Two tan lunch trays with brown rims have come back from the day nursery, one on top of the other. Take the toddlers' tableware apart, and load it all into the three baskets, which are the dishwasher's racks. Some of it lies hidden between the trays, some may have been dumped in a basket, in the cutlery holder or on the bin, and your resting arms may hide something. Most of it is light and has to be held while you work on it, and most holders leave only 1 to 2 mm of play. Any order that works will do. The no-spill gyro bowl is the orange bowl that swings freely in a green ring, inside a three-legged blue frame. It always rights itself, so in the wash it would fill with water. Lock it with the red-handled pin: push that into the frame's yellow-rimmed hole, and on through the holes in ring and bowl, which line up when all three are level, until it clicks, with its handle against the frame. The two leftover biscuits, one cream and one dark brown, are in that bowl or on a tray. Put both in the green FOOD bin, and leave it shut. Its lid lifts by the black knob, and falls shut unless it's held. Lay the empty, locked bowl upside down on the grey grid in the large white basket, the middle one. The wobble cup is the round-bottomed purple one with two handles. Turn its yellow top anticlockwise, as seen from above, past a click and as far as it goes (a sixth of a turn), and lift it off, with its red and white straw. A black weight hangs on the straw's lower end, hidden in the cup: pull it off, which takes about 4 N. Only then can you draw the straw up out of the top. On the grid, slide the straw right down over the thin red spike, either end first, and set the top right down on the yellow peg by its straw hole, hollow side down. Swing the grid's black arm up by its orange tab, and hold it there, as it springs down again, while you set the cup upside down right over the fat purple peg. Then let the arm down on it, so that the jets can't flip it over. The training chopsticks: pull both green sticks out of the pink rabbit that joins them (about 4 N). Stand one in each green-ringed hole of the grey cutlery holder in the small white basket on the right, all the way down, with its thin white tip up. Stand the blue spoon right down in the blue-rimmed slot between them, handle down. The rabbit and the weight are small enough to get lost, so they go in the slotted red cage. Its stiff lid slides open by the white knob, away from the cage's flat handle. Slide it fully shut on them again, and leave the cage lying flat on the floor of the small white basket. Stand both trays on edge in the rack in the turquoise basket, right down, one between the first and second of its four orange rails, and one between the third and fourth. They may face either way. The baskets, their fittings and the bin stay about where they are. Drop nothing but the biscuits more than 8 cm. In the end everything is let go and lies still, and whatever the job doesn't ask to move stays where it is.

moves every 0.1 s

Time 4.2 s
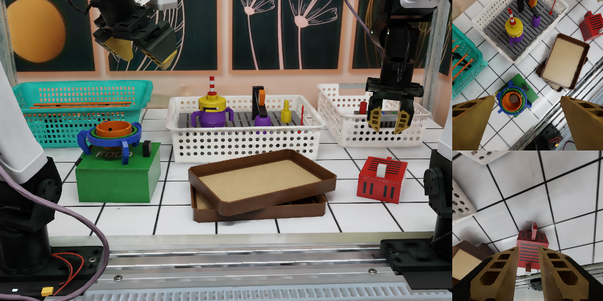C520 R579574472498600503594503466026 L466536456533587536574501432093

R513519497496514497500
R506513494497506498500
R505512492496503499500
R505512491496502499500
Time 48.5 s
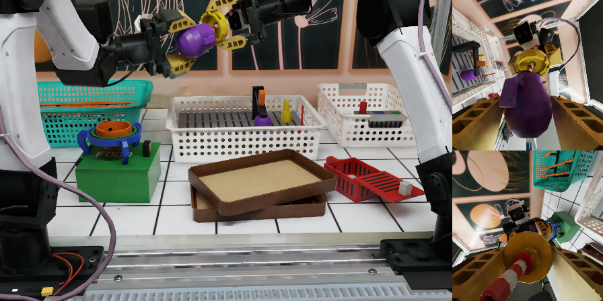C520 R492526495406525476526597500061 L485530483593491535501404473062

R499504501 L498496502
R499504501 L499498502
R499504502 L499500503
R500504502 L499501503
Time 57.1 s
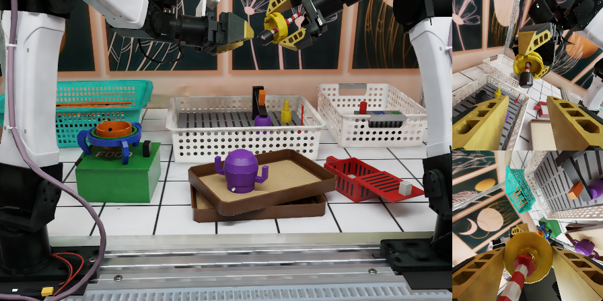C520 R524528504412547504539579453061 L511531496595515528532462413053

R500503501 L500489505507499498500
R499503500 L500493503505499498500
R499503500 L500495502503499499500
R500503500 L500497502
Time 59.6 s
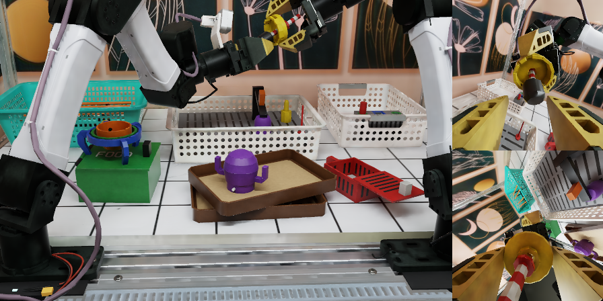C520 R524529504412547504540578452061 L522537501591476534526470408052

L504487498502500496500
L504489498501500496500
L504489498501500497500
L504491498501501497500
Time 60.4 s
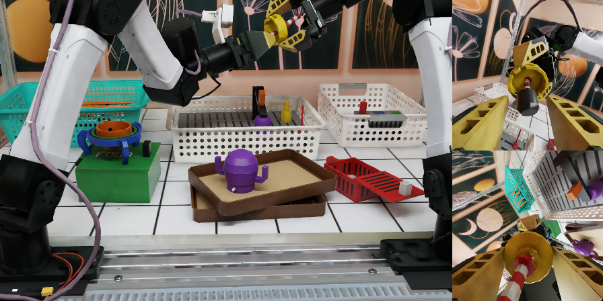C520 R524529504412547504539578452061 L523533501590472533525470408052

L500503501
L500502501
hold
hold
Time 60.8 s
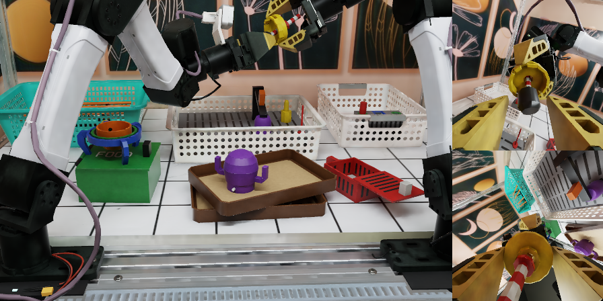C520 R524529504412547504539578452061 L523533501590473533525470408052

hold
L500500500500500501462
L500500500500500501462
L500500500500500501480
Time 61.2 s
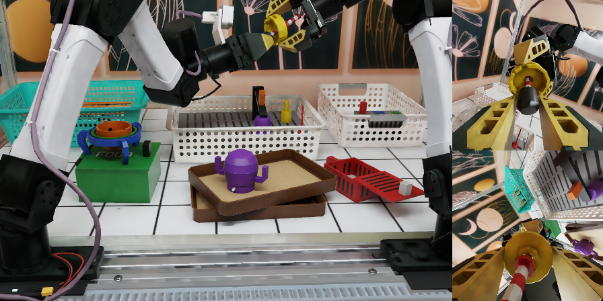C520 R524529504412547504539578452061 L523533501590472533525470408027

L500500500500500500487
L495503498500500500487
L489506496500499500487
L485510494
L483513490
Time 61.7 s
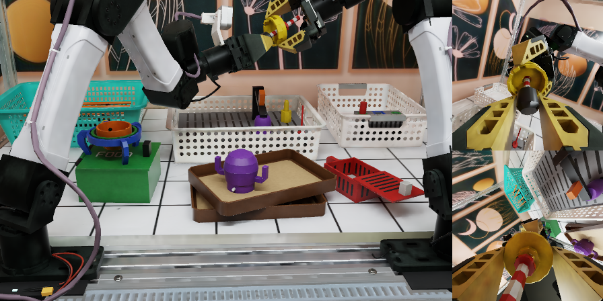C520 R523530503412547503540578452061 L522534500590471533524471407027

R501498501 L482515490
R502497503 L481516492
R502496503 L483513493
R501496502 L489508493
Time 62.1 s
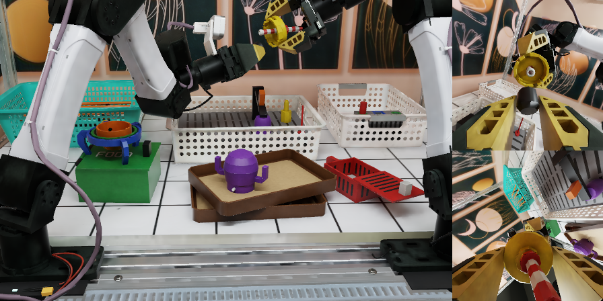C520 R523530504412547503540578452061 L518539499590473535526469409027

R501497502 L490502492
R501497502 L489502491
R500497501 L488504490
R500497501 L487505491
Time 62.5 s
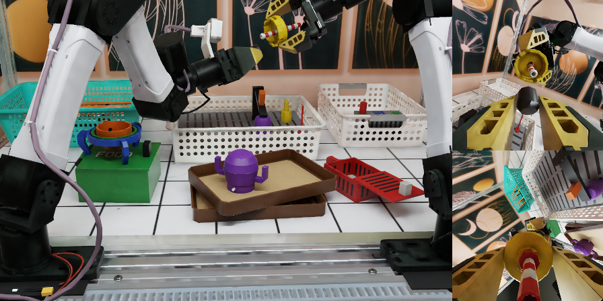C520 R524530504412547503540578452061 L517540498590473535526469409027

R500497501 L489502492
R500498500 L491500493
L492500493
L493501493
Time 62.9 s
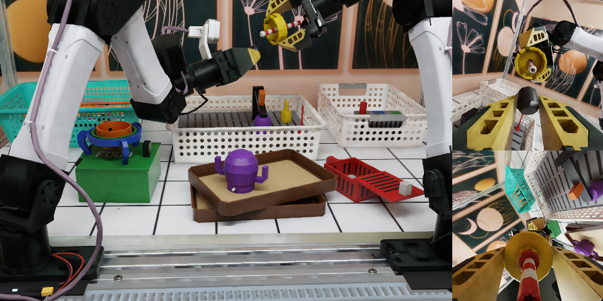C520 R524529504412546504539579453061 L516540498590472535526469408027

L493501494
L495499495
L497496497
L499495497
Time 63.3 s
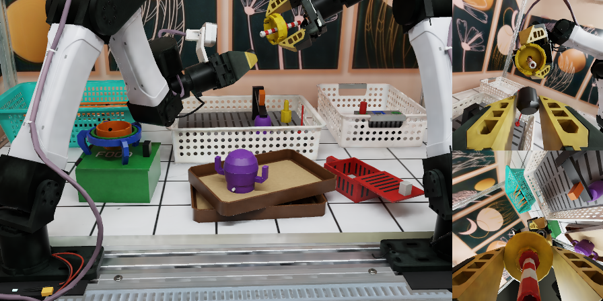C520 R524529504412546504539579453061 L514542497590473534525469408027

L499495498
L499495499
L499495499
L499495500
L499495500
L500495500
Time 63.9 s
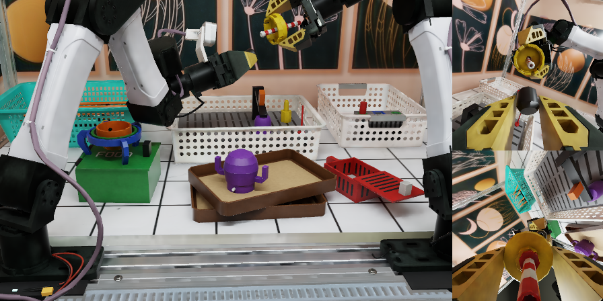C520 R524529504412546504539579453061 L514541496590473533525470408027

L500496500
hold
hold
hold
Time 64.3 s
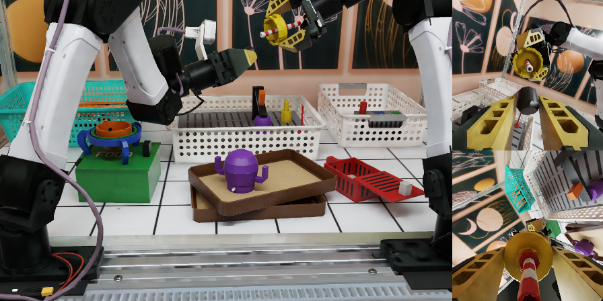C520 R524529504412547504539579452061 L514540496590472533525470408027

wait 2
R517500506499505500490 L520513495502504513490
R535500512498510500490 L539525488504508526490
R555499519497515500490 L555532480507513536490
R566494522499518500490 L565534473510517540490
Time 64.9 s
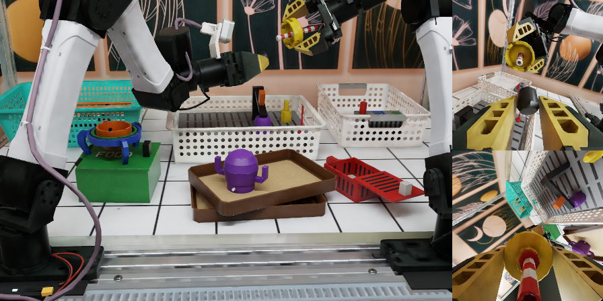C520 R533532508412547509535577446061 L520543495594486530526477406027

R568491521501518499490 L563540468512518542490
R566492518501517499490 L555548466512518543490
R562493516502516499490 L547553463515518546490
R560494515503515499490 L542552460518519547490
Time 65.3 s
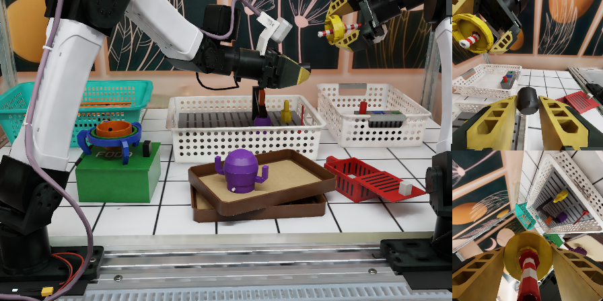C520 R559531516417547530522577440061 L542547485597521512511505401027

R549494513504512499490 L536552458524522548490
R538494511504509498490 L531559457527525550490
R519494507504505498490 L524571457528527551490
R506494505503502499490 L516581457528529552490
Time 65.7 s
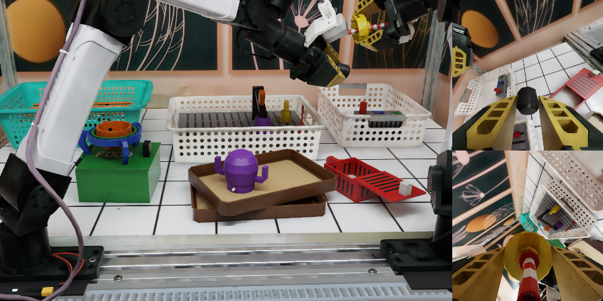C520 R571531518420547539516577439061 L557547474586551506483539409027

R501494504503500499490 L509579458530531551490
R500495503 L505570459532534548490
R500495503 L504560461534536544490
R500495503 L503554462535537541490
